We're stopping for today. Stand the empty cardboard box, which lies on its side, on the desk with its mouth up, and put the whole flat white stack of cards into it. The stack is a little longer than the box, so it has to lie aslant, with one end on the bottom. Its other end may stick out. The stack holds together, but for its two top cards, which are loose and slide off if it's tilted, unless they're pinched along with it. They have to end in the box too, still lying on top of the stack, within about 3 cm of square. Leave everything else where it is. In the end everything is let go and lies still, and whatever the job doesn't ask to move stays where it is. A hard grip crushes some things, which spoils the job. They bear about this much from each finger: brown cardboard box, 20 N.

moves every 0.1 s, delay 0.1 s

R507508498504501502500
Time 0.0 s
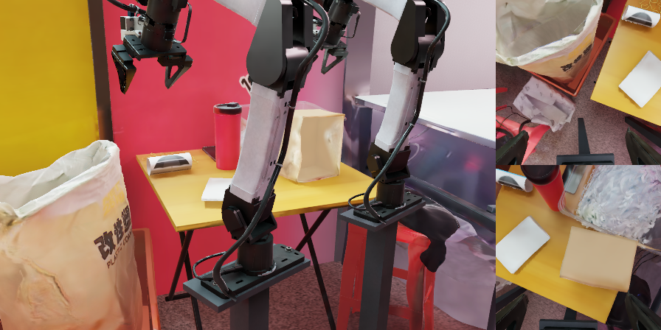C517 R546533577468589532573502568092 L455530488468587536573499568092

R514517497507502505500
R522522494511504508500
R526520491515504511500
R522518490514502511500
R520521491514501510460
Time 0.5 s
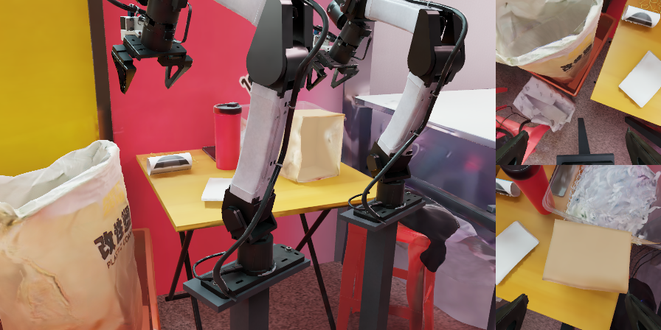C517 R555544576464581546579500562092 L455530488468587536573499568092

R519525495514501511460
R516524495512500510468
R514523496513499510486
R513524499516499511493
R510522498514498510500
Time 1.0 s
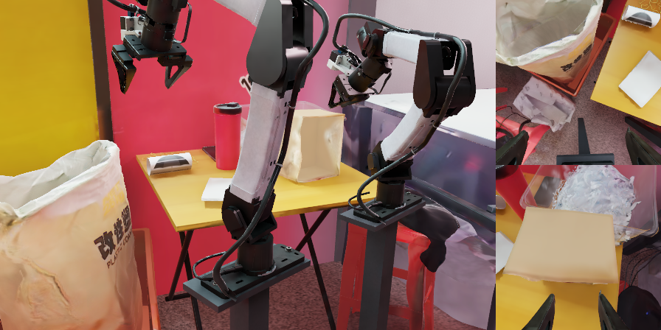C517 R566557577459565564584499554039 L455530488468587536573499568092

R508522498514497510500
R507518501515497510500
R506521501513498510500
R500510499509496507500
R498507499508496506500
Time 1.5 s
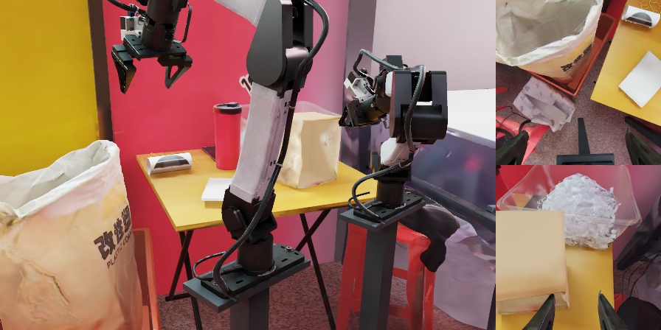C517 R572569578456549575587500550039 L455530488468587536573499568092

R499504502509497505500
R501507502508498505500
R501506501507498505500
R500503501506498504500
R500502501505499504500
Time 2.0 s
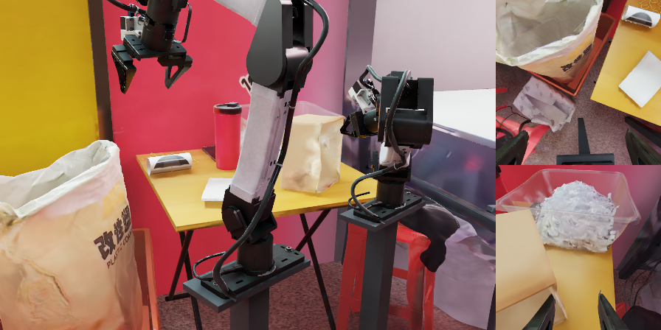C517 R573573580454540579586500550039 L455530488468587536573499568092

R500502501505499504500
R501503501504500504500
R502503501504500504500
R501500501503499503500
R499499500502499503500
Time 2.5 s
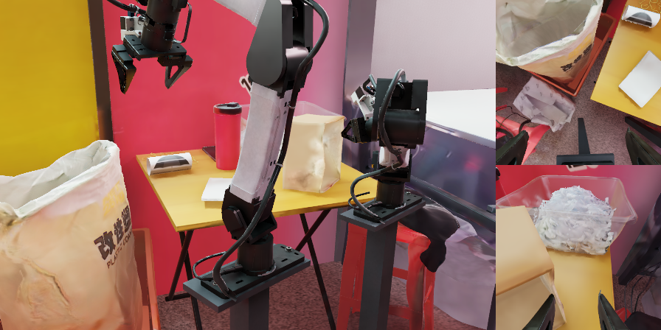C517 R574575580453534582587500550039 L455530488468587536573499568092

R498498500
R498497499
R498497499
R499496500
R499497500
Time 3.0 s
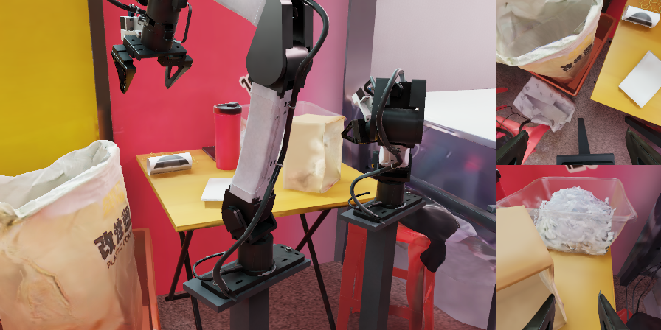C517 R574575580453533581587501550039 L455530488468587536573499568092

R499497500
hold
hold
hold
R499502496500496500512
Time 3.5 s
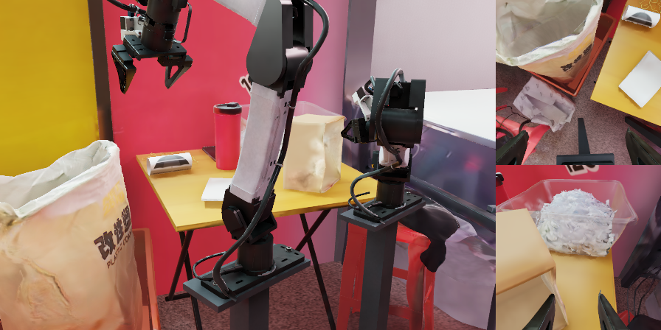C517 R574575580452532581586501551039 L455530488468587536573499568092

R498504492499491500512
R493508489499484501506
R487508488500477501500
R478503497503475500500
R473495508507476499500
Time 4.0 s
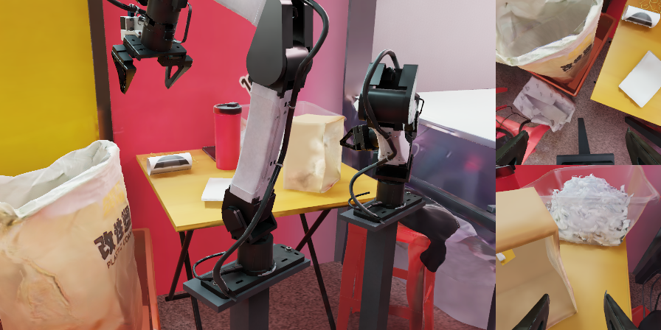C517 R572582576438536570577511562050 L455530488468587536573499568092

R474491515508480498500
R477494514504484500500
R483494512502488500500
R487494511502491500500
R491491510504493499500
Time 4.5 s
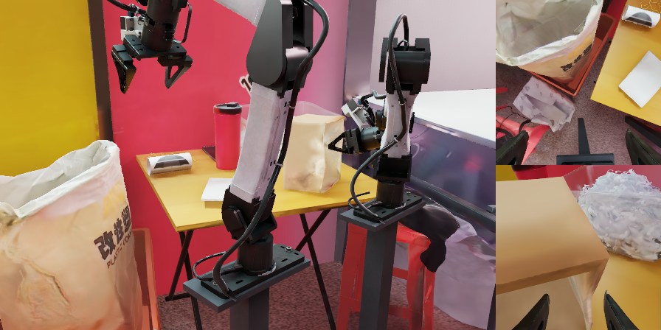C517 R564583580425534557564510576050 L455530488468587536573499568092

R493491509504495499500
R495490507504496499460
R497490507504497499460
R498490507503498499477
R497491506503498499495
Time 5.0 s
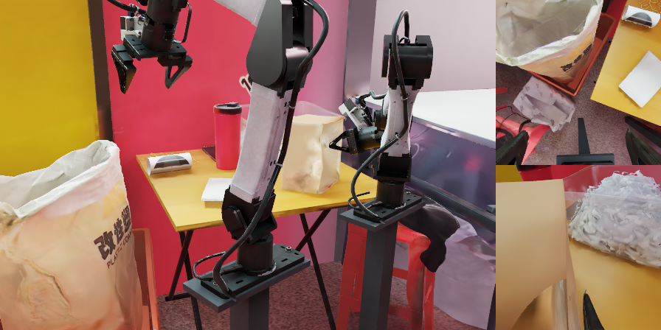C517 R563583581424534556562510578006 L455530488468587536573499568092

R498491507503498499500
R499493506502498499500
R500495504
R499498501
R500489499
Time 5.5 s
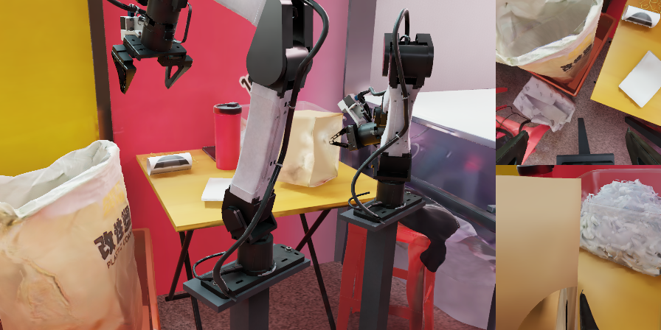C517 R562581582423533555560507579005 L455530488468587536573499568092

R501478498
R502477500503500500500
R502483503506500499500
R501494501
R501497500
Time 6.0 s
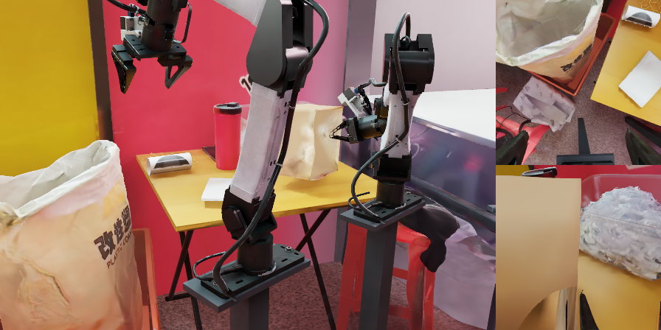C517 R562576582423534554560508580005 L455530488468587536573499568092

R501497500
R501497500
R501497500
R501497499
R500498499
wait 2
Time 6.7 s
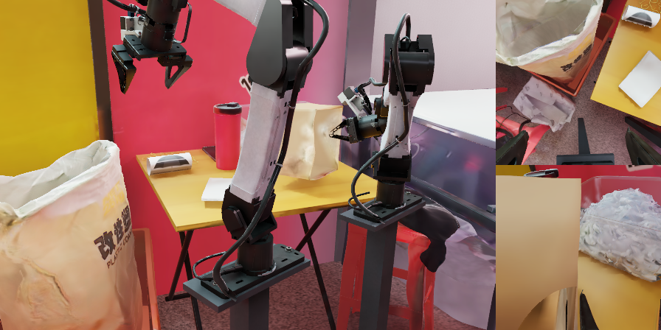C517 R562576582423533554560507580005 L455530488468587536573499568092

hold
R501498496498504498500
R502496492496507495500
R503493488494512490500
R504493487491516487500
R505493487490518485500
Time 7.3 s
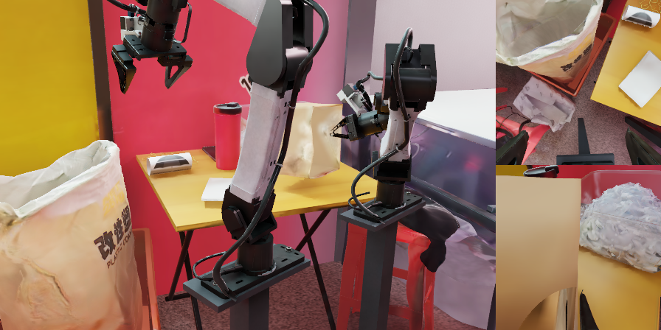C517 R561573575429542557565508576005 L455530488468587536573499568092

R508495489489521484500
R511498491487523484500
R514498492487524484500
R516499493486526485500
R517499493486527485500
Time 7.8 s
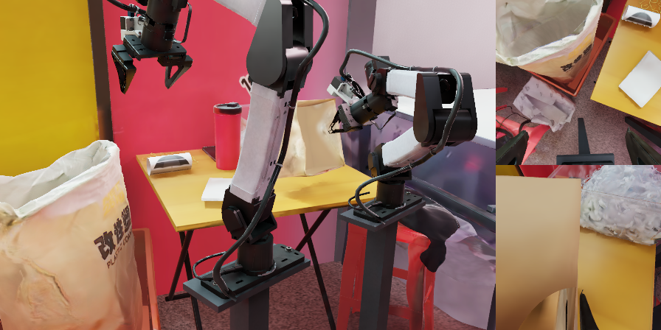C517 R559570566447563557576506564005 L455530488468587536573499568092

R517498494486528486500 L503505502502499498500
R518498496487528487500 L506510505503498496500
R517500499486529488500 L511518508506497493500
R516501499487528489500 L515522511509496490500
R513501500487527490500 L519524513511496489500
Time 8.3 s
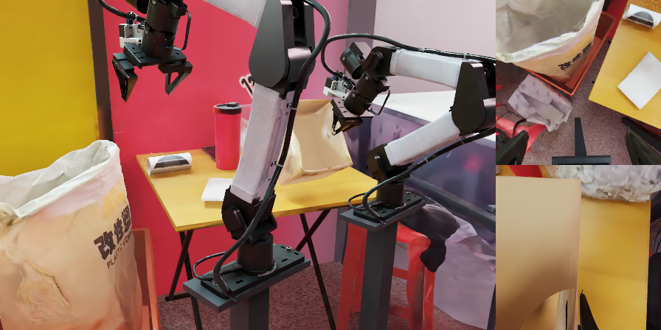C517 R561570558471583547589505546005 L456535489470588538571494570092

R511500499487525491500 L521524515512495488500
R508501500487524492500 L522525515512495487500
R505502499486522494500 L522524515512495486500
R504504500486520495500 L522525515512495486460
R503505499485518495500 L522525516513495486460
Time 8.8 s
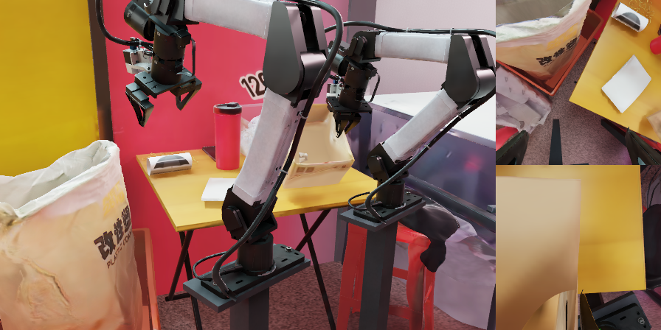C517 R563571555490595530598503521005 L462546494479585547563475573071

R501508499483517496500 L523525515513495485463
R501510500482516497500 L523524514512495485481
R500511500483514498500 L523524515512495485492
R500510500483511499500 L523524515512495485500
R500517505489507499500 L523524514511495485500
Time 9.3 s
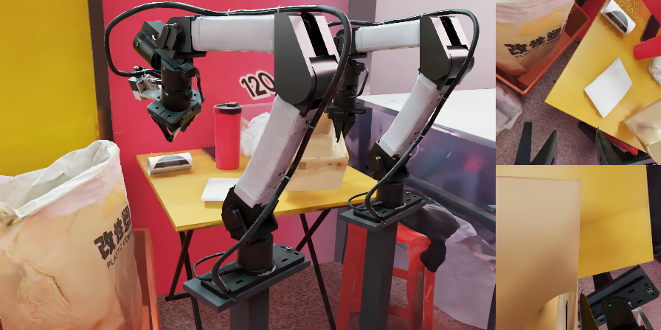C517 R563574554497600505600502502005 L468557499487580559553456572034

R501524510494504499500 L523525513511495484500
R502527515 L523525513511495484500
R507532514497500496500 L523525513511495484500
R509531511496498495500 L523524512510496485500
R509529508497498495500 L522523511509496485500
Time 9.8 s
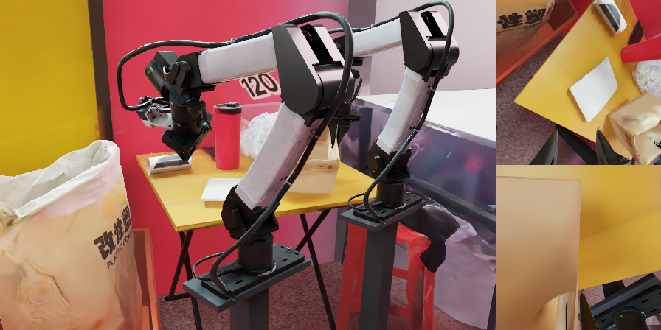C517 R561581561494600502600506497005 L474568505493572569541439568034

R508523503497498495500 L521522510509496485500
R509520498497498495500 L520521509508496485500
R509517494496499494524 L519520508508497486500
R509516493496499494524 L518519508507497487500
R509505493496499494512 L518518507507497488500
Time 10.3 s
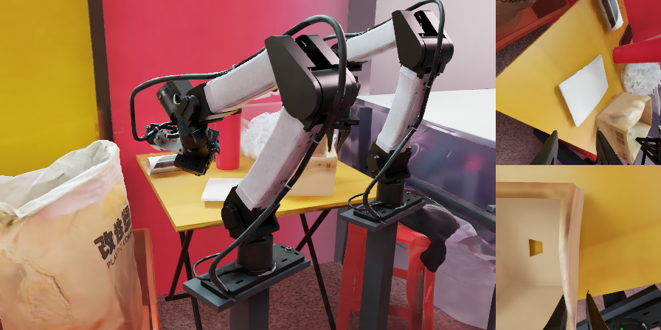C517 R561583564494600503600506498028 L479577509498564577528426562034

R509495492497499495500 L518518507506497488500
R507479493498499496500 L516517505505497488500
R503464499501499497500 L515517505504498489500
R500469505504499499500 L512513502502499491500
R501468511508496500511 L512513501502499491500
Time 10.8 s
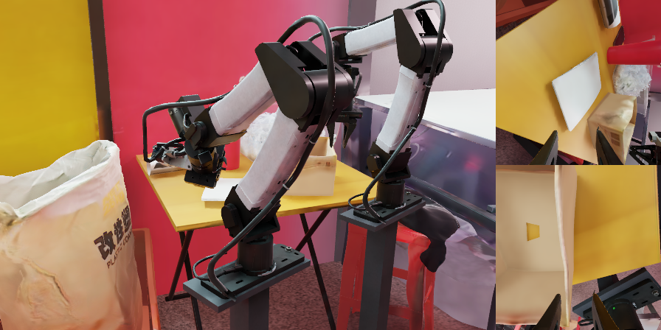C517 R563576561496600498600503498028 L483583512500558582518420557034

R503465512510492500511 L511511503503499493500
R503466514511491500505 L511511502502500493500
R505467518515488500512 L511513502501500492500
R508469521516486499512 L510514503502499493500
R509467524518484499517 L512515503503499492500
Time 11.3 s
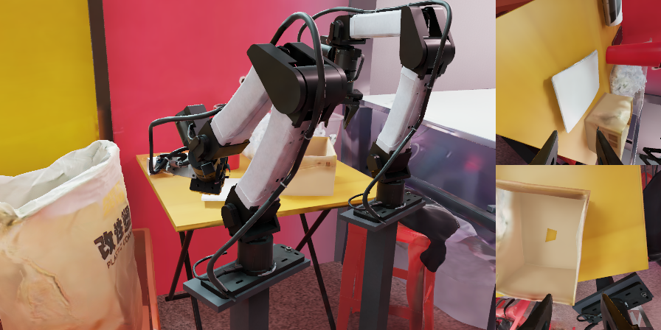C517 R562564566491599509599508509049 L485586514501553585513416552034

R510465525519482498512 L512516501502499492500
R509465525519481498518 L511516501501499492500
R508466525519482498513 L510514501501499493500
R506475519515486498506 L508512500500499494500
R505478516513487499512 L506510499500499495500
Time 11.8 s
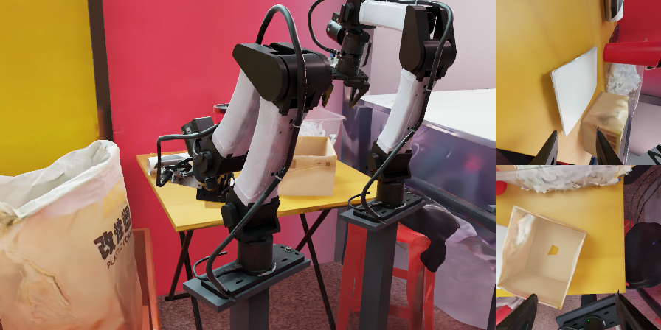C517 R564553574486595527595506530073 L488590516504548587506413548034

R503479514512488499512 L505509499500499496500
R502478514512489500506 L505509499500499497500
R502480512511491500500 L505509498499499497500
R502484509509493500500 L504507498
R501486508508494500507 L504506499
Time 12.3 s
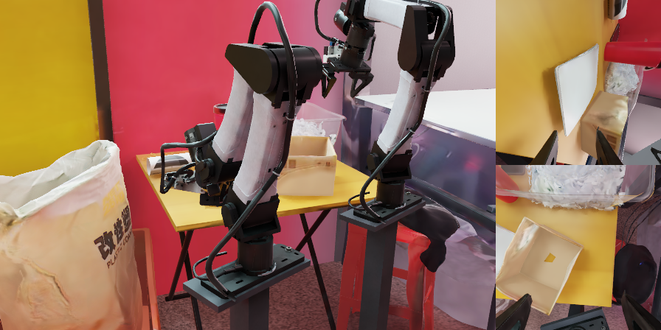C517 R565548578481592534591503541085 L490592516505547588503412547034

R501486508507495500507 L503506499500500498500
R502485508508495500500 L503507499
R502485509508495500500 L504508498500499498500
R501486508507495500500 L503507498
R501487507506497500500 L503507498
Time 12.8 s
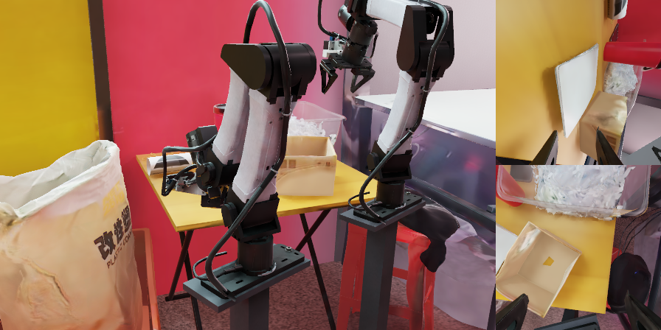C517 R565545580478590538588502547091 L490592517505545589502411545034

R501490505505498500500 L503506497
R501493504504499500500 L502504498
R501493504504500499500 L502503498
R502494504504500499500 L502503498
R502494504503500499500 L502503498
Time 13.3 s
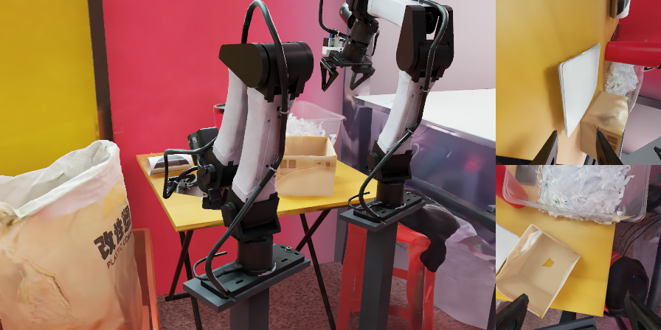C517 R565544581477589539588501548091 L491593517505546589501411546034

R502494503 L501502499
R502496502
R502499501
R502501501
R502500500
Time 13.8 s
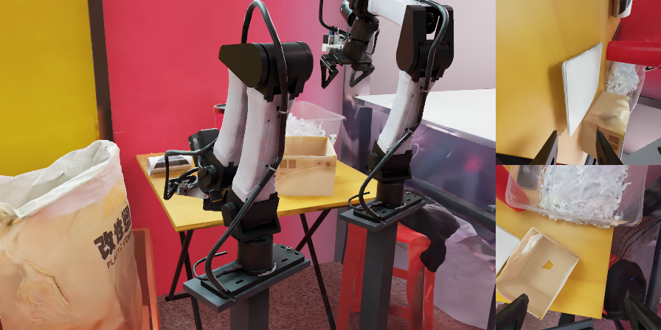C517 R565542582477588541587500549091 L491594516505546589501411546034

hold
hold
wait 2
L501509505
L503519511500499499500
L503526513497498498500
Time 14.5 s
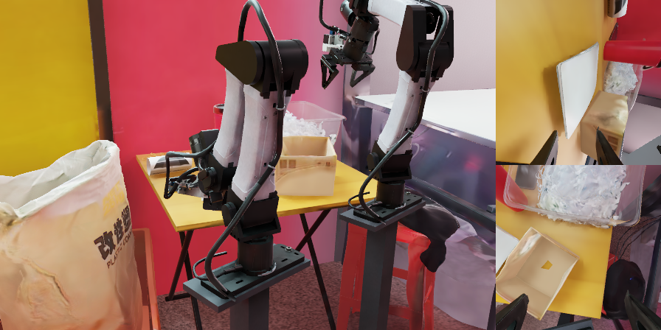C517 R565542582477588541587500549091 L491595519505543590503410543034

L502526513496498497500
L498516517498497498500
L496508522
L495503525
L495504524
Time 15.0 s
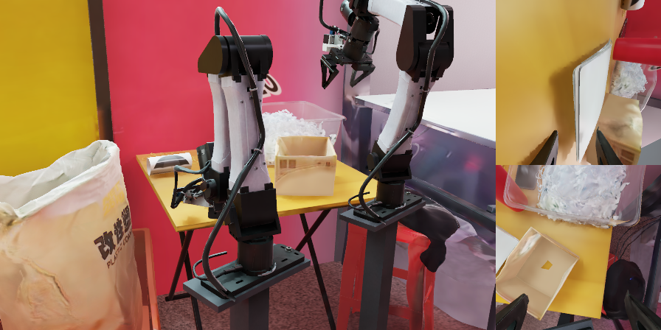C517 R565542582477588541587500549091 L493601525506545589501411545034

L494504522498497500500
L495504520498498500500
L495504515498498500500
L495504511
L496504507498498500471
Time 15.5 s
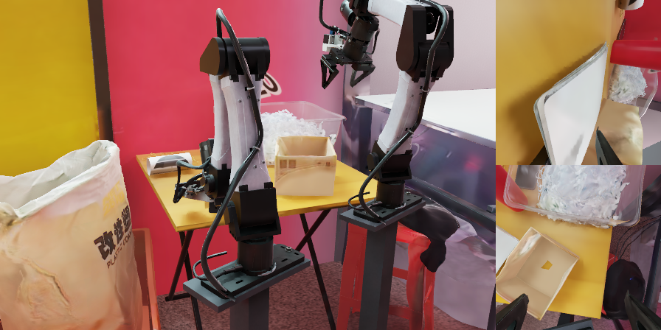C517 R565542582477588541587500549091 L492601532505545589501410545034

L496504505498498500471
L496501505499499500486
L498511497495498500489
L498513496494498500490
L498513496494498500490
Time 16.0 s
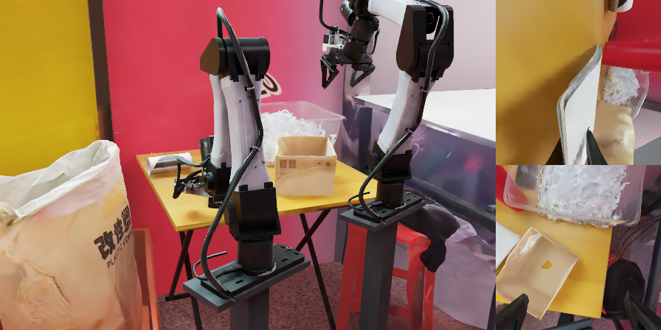C517 R565542582477588541587500549091 L492598535505541591501409541016

L499504496495498500490
L500497496495498500490
L502482497495498500490
L503470498497499500490
L505453501
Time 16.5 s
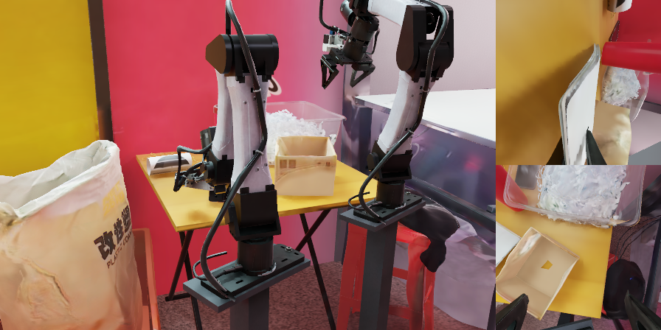C517 R565542582477588541587500549091 L493592535505545589501411545013

L506445503499499500493
L506438505
L506430509503499500500
L505420514507500500500
L502429516511500501500
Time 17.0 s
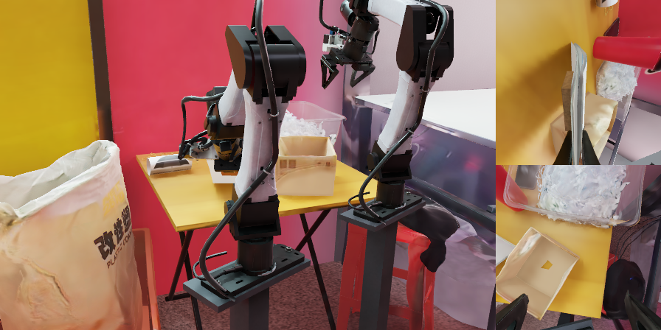C517 R565542582477588541587500549091 L496577534506557582499418558007

L501418519515500502500
L505411517513500502500
L505422516513500501500
L506412517516500502500
L518416514513500501500
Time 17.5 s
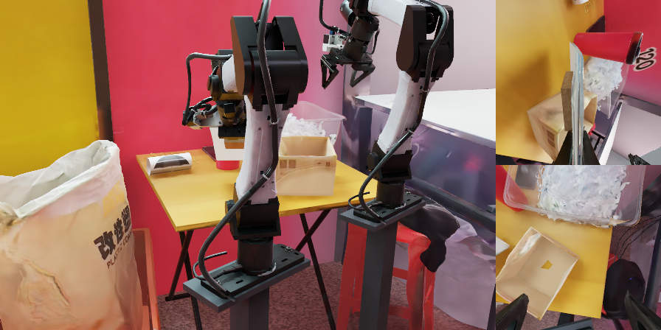C517 R565542582477588541587500549091 L498559537505557582500418557007

L517429513513501501500
L524426514515500500500
L530443510512499499500
L538449511512500499500
L539458510511499498500
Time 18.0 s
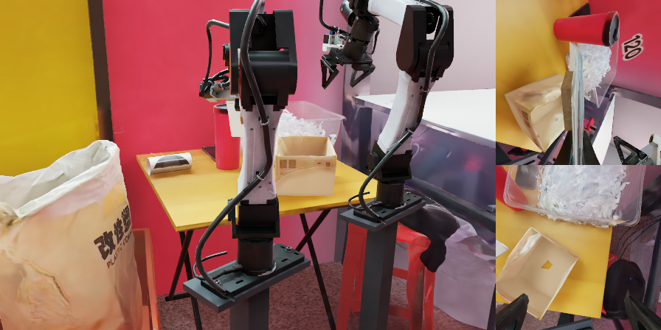C517 R565542582477588541587500549091 L512545541508554584504416554007

L522465508510497498500
L522469508510496498500
L527471509510496497500
L534472509511498497500
L524470509511497496500
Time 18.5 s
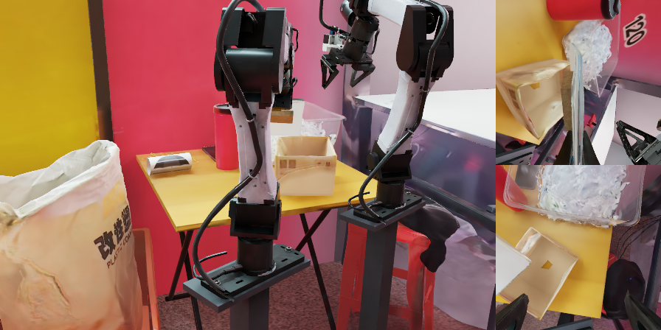C517 R565542582477588541587500549091 L526547541509555583506417555007

L518469509511496496500
L516470509510496496500
L518469509510497496500
L516467509511498495500
L513464510512498494500
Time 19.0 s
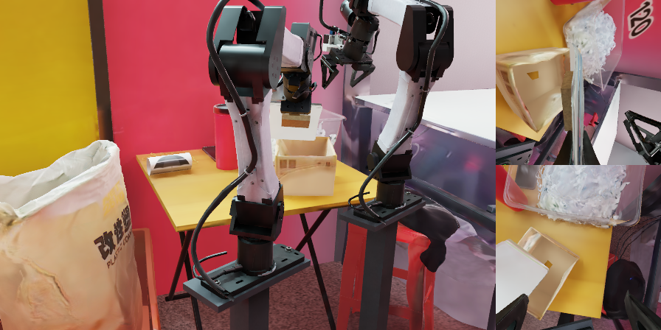C517 R565542582477588541587500549091 L535549542507556583507417555007

L510464509511498494500
L510466509510498495500
L510465509510498495500
L510466509510499495500
L509466508511499494500
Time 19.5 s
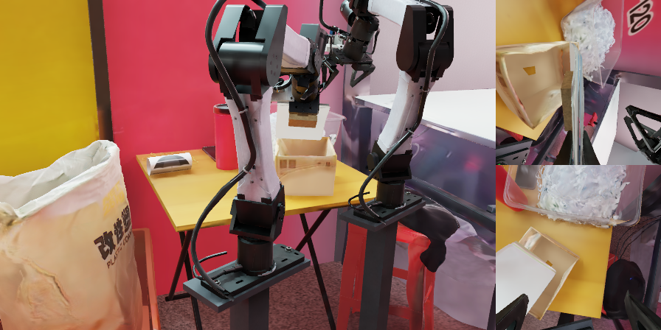C517 R565542582477588541587500549091 L538549542507555583507417555007

L507466508510499494500
L505466508510499494500
L503467508510498495500
L503466507510499495500
L503466507510499494500
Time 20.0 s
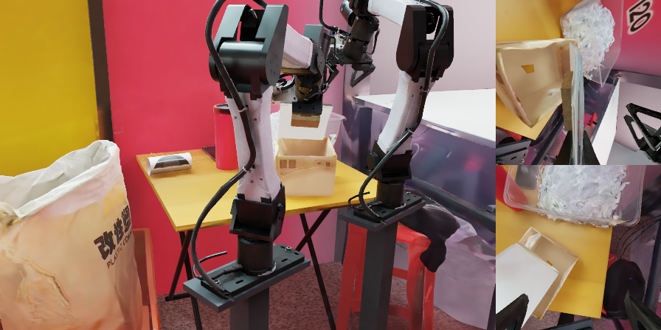C517 R565542582477588541587500549091 L540549542507554584507416554007

L502466507510499494500
L501471506508499495500
L500480502505500497500
L499488500503500498500
L499492499
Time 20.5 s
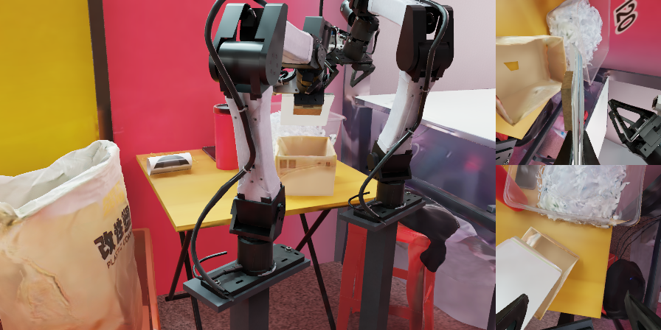C517 R565542582477588541587500549091 L541542544508548587503413548007

L500494499
L500496500
L501498500
hold
hold
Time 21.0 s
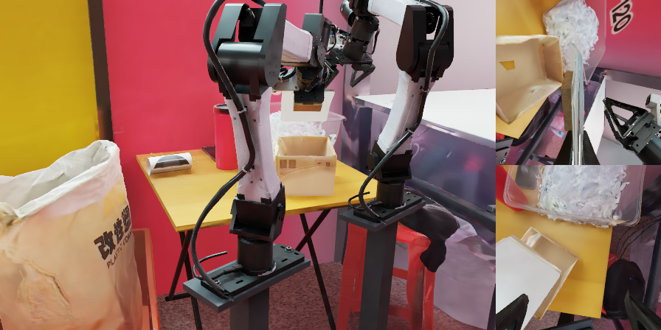C517 R565542582477588541587500549091 L540540544509547588502412547007

hold
L502510503498499500500
L503519506496498500500
L503534510494498501500
L502549512492498502500
L501560510490498502500
L499570506488499503500
L498566503487499503500
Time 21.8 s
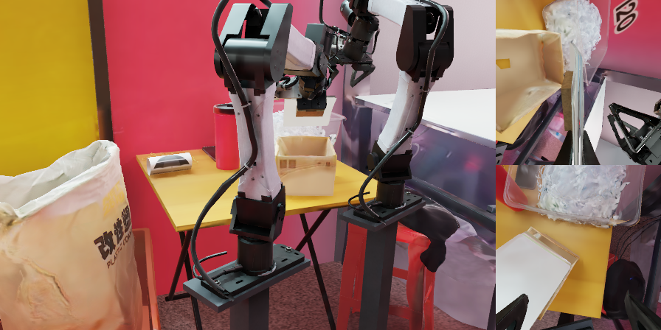C517 R565542582477588541587500549091 L543549550508548587500412548007

L496563502488500503500
L495560502490500503500
L495560501491500503500
L495561499491500503500
L494555497491500503500
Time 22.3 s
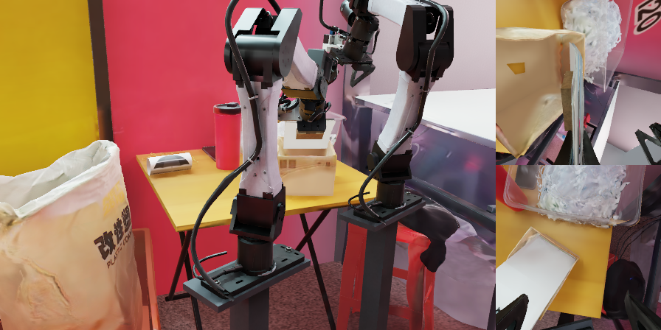C517 R565542582477588541587500549091 L544563553508551585500414552007

L493549496492500503500
L494542495493500503500
L494538494493500503500
L493535493492500503510
L493532492492500503510
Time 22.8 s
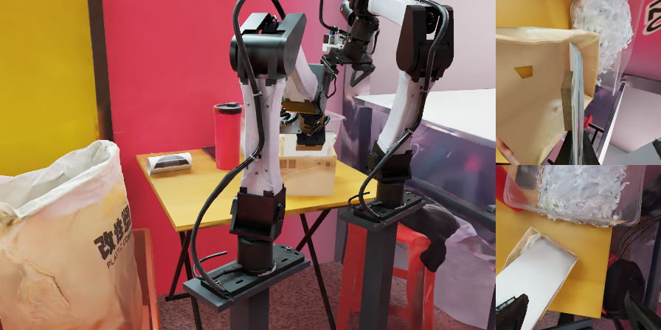C517 R565542582477588541587500549091 L544569554508552585499415552010

L493531492492500503507
L493531492492500504500
L493531492492500504500
L493531492492500503500
L493526486493500503500
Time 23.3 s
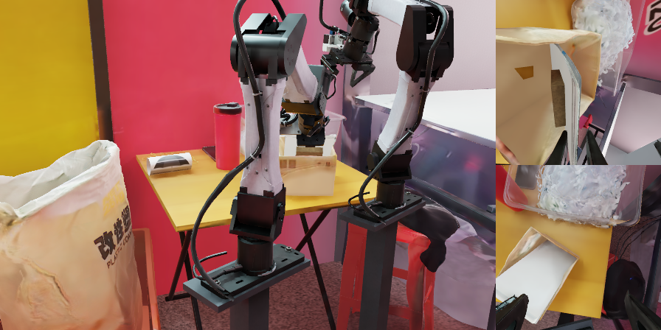C517 R565542582477588541587500549091 L543571554508553584500416554016

L495515482495500503500
L497501478
L498488475
L498474469503499499506
L499468464503499499506
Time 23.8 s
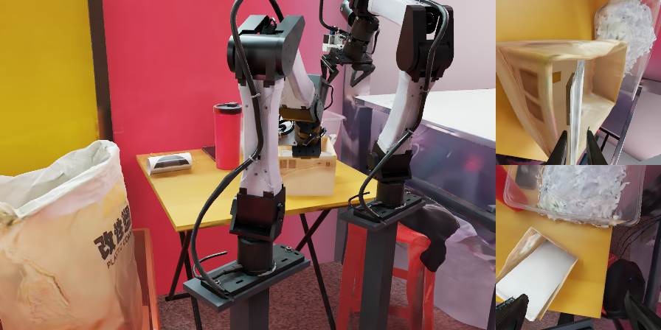C517 R565542582477588541587500549091 L540575545507560580503420560019

L499457463503499499513
L497450463503498499511
L498449469503498499540
L500445477505498498540
L502457490506498497528
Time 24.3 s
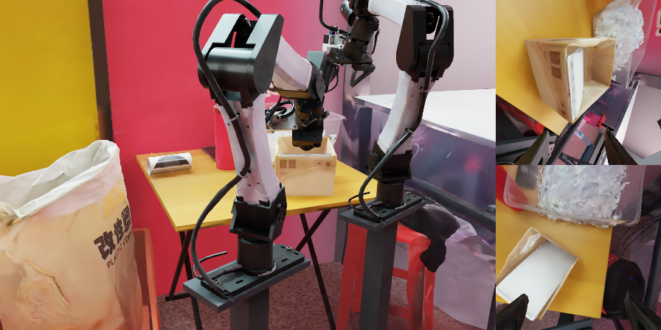C517 R565542582477588541587500549091 L539561529506561579504421561069

L502472497506498498510
L501485500504498499500
L501489500503499499500
L501489499
L502489499
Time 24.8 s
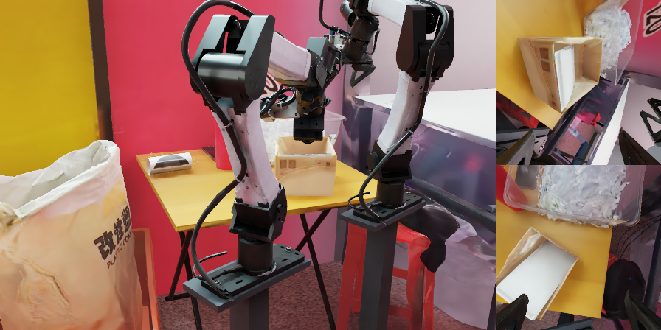C517 R565542582477588541587500549091 L539556528506559581502419559079

L502490500
L501491500
L500495500
L500497500
hold
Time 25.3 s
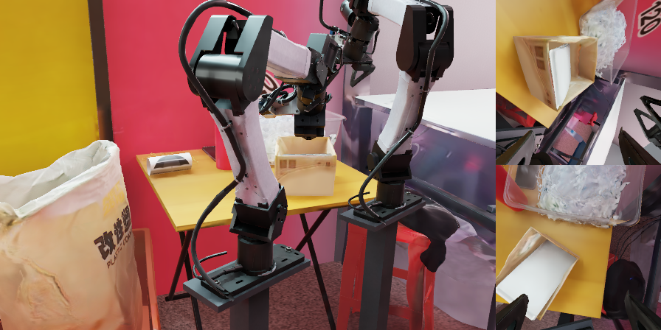C517 R565542582477588541587500549091 L539554528506557582501418557079

hold
hold
hold
hold
hold
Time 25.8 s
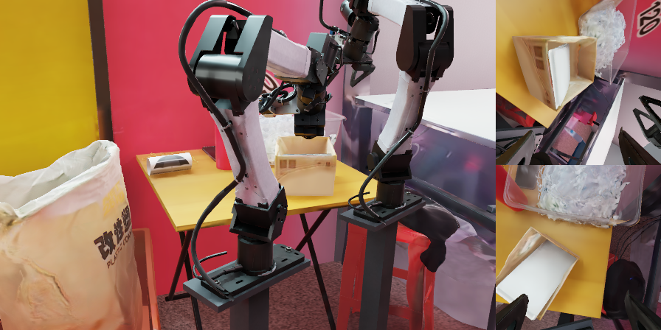C517 R565542582477588541587500549091 L539553528506557582501418557079

hold
hold
hold
hold
hold
